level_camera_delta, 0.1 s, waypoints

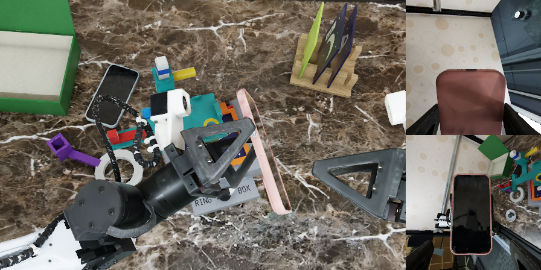R 157 452 154, -90 26 35, 35 91 22, 94. L 73 470 206, 80 -40 45, -34 -91 -22, 74. Camera 850, 3 92 40, 100 -4 0

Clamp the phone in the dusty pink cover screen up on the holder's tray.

R500500501499500499501 L500502500500501501460
